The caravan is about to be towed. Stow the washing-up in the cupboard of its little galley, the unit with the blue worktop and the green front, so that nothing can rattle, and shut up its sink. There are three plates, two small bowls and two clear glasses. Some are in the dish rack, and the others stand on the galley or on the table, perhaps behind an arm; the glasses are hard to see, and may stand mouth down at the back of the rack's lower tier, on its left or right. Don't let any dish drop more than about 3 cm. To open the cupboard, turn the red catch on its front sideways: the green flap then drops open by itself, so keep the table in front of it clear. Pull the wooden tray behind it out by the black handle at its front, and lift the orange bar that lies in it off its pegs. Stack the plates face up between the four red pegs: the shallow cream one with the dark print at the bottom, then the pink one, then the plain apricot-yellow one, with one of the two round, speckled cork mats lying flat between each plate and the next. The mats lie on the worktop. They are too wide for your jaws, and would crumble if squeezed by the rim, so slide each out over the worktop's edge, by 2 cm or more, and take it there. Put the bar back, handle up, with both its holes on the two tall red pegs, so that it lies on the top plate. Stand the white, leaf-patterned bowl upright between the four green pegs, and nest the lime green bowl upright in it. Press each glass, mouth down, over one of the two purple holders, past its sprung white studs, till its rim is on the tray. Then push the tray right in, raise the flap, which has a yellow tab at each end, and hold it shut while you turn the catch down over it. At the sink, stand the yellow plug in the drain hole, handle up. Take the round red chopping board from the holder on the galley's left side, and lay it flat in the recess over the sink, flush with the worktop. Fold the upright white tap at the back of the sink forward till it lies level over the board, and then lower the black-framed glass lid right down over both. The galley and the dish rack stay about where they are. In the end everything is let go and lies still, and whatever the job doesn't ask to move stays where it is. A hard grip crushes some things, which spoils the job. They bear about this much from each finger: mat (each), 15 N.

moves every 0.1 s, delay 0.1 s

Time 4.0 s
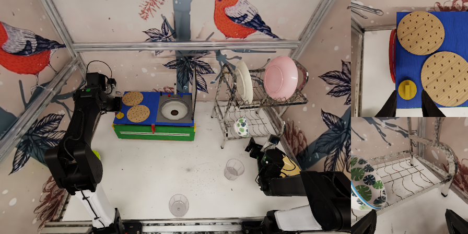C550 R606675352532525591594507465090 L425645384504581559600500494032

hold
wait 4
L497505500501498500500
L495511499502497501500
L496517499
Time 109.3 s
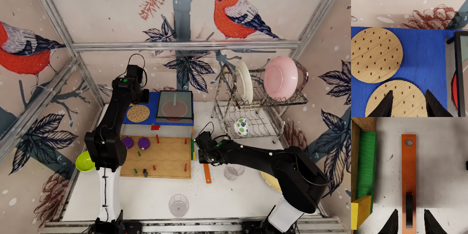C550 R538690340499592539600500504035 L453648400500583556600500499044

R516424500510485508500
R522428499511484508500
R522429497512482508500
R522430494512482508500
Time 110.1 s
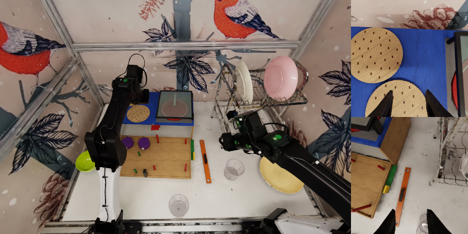C550 R555645339473578557595513527039 L453648400500583556600500499044

R522429485517483510500
R520428489519483510500
R518428493521483510500
R514432505524483508500
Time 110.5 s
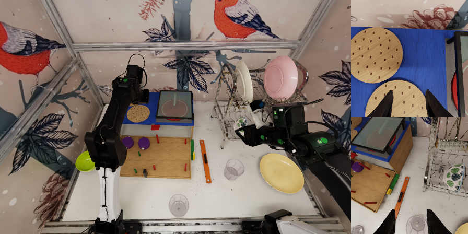C550 R565628337463567564592517535039 L453648400500583556600500499044

R512436515527482507500
R508449525526483504500
R506458534526484502500
R503465534525485500500
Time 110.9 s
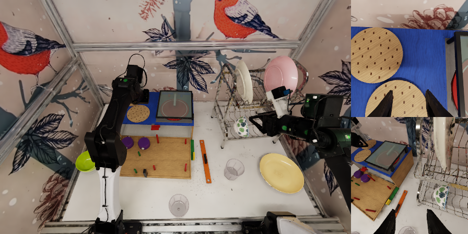C550 R573615343454553571588516545039 L453648400500583556600500499044

R500467525523488499500
R501465521522490499500
R501465518521491499500
R503468519520492499500
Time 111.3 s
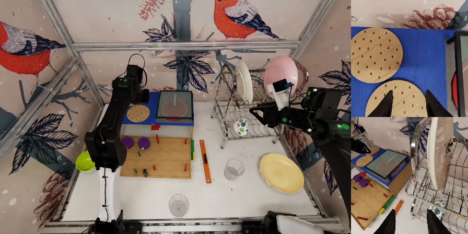C550 R574612352448545573584512553039 L453648400500583556600500499044

R503472516518493498500
R501473513516494498500
R501473510516495498500
R501473509515495498500
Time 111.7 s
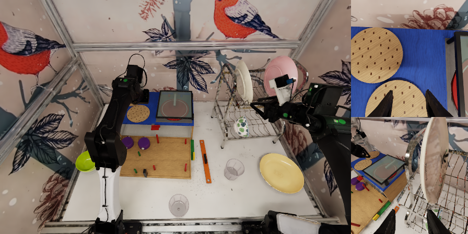C550 R576611357446539574583508556039 L453648400500583556600500499044

R502475508514495498500
R502477509513495499500
R502478507513496499500
R501478504512496499500
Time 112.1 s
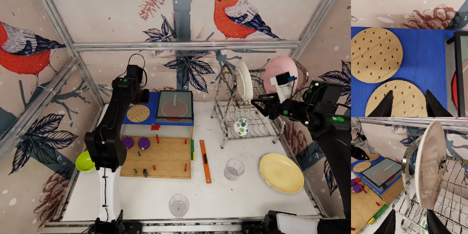C550 R577609360445536575582505557039 L453648400500583556600500499044

R499478501511496498500
R499480500510496498500
R499481500509497498500
R499482500509497499500
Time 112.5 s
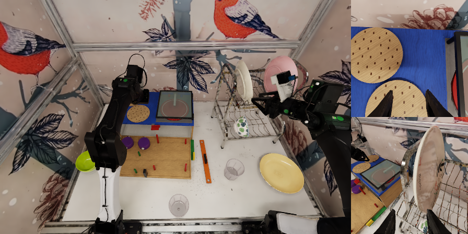C550 R577608361444534576581503558039 L453648400500583556600500499044

R499484500508497499500
R499488499506498499500
R499492499504499499500
R500496499
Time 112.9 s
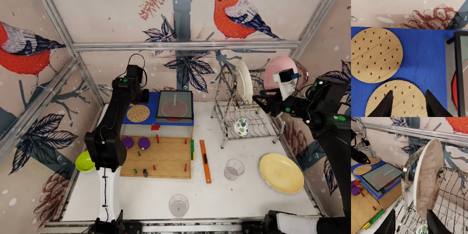C550 R577604361443529577580498560039 L453648400500583556600500499044

R500498498
hold
hold
hold
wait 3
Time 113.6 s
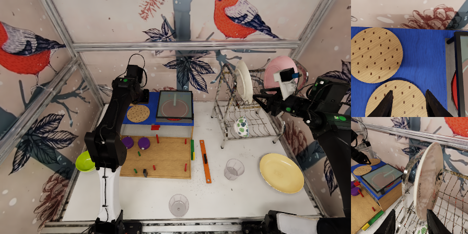C550 R577604361443529577580498561039 L453648400500583556600500499044

hold
R501503501
R501503501
R498505507499502499500
R495507513499503498500
